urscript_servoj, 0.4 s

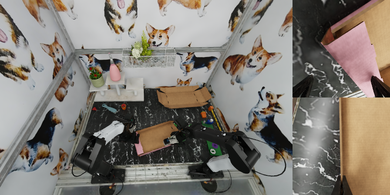R joints 33 82 40 -37 -22 -71, 173 -114 37, -6 41 -91, 96 28 6, 2. L joints -24 87 48 -50 15 -12, 197 167 43, -9 -23 -97, -22 -94 24, 91. Camera -121 78 895, 65 -3 -76, -4 -100 0
servoj([0.5740, 1.4311, 0.6979, -0.6424, -0.3856, -1.2427]) # right
rq_move(248) # right
servoj([-0.4260, 1.5188, 0.8363, -0.8788, 0.2581, -0.2008]) # left
rq_move(0) # left

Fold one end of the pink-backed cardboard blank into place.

servoj([0.5726, 1.4461, 0.6740, -0.6669, -0.3288, -1.1784]) # right
rq_move(255) # right
servoj([-0.4874, 1.3141, 0.6469, -0.6364, 0.1387, -0.6635]) # left
